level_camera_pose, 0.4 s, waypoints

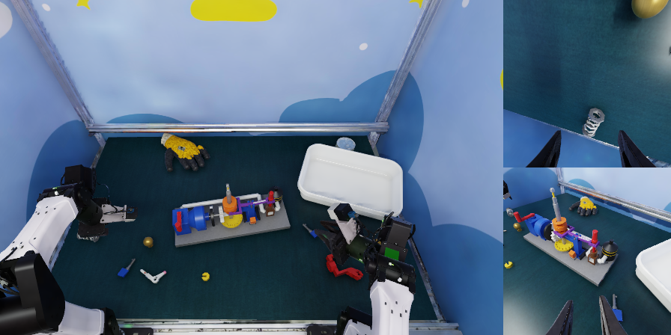R 186 687 357, -66 38 65, 71 1 71, 24. L -445 773 418, -11 96 26, 11 27 -96, 55. Camera 883, 0 77 64, 100 0 0
R546672339434538565571501571024 L389693355489596526511527404055

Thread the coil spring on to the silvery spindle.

R546671339434537565570501571025 L378700354466594504484498401055
